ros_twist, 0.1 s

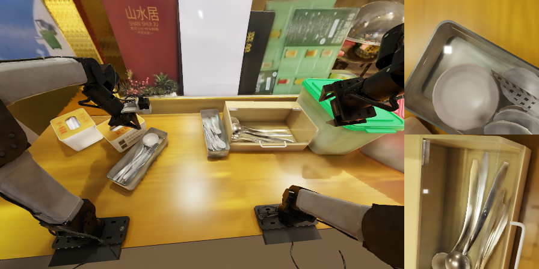R 220 -414 286, 51 -23 -83, -86 -8 -50, 70. L 320 208 141, 1 -42 -91, -100 -4 1, 0. Camera -76 -3 543, 65 -7 -76, -8 -100 3

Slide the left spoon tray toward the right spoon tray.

right_twist: {linear: {x: 0.000, y: 0.000, z: 0.000}, angular: {x: 0.00, y: 0.00, z: 0.00}}
right_gripper: {position: 0.070}
left_twist: {linear: {x: -0.142, y: 0.164, z: -0.072}, angular: {x: 0.07, y: -0.06, z: -0.10}}
left_gripper: {position: 0.000}
